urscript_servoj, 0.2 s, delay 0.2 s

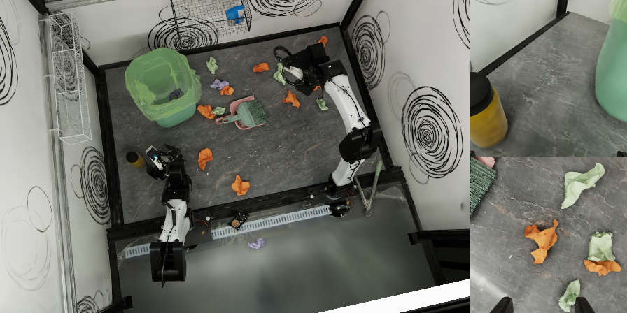R joints 7 105 101 -66 -4 -35, 411 -241 201, 33 12 -94, 66 -74 13, 43. L joints -11 50 10 11 -37 -23, 272 355 114, 80 45 -40, 52 -85 8, 92. Camera -103 135 1350, 24 -6 -97, -21 -98 1
servoj([0.1169, 1.8254, 1.7606, -1.1585, -0.0744, -0.6078]) # right
rq_move(136) # right
servoj([-0.1968, 0.8682, 0.1706, 0.1915, -0.6440, -0.4051]) # left
rq_move(0) # left

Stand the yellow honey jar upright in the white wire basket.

servoj([0.1192, 1.8130, 1.7601, -1.1459, -0.0830, -0.6033]) # right
rq_move(133) # right
servoj([-0.2331, 0.9367, 0.1950, 0.0095, -0.9825, -0.6158]) # left
